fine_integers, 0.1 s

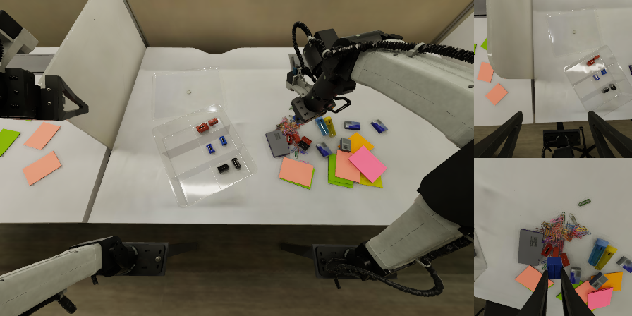R 393 -186 108, 16 6 -98, 45 -89 2, 18. L 275 348 296, 46 -2 -89, -3 -100 1, 94. Camera 57 5 554, 41 1 -91, 1 -100 -1
39315,-18561,10849,-30226,-7245,-2736,1816,27534,34762,29619,30372,-356,7384,9400

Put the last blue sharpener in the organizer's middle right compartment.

38391,-14412,11869,-30225,-6570,-2659,472,27526,34755,29635,30372,-362,7384,9400
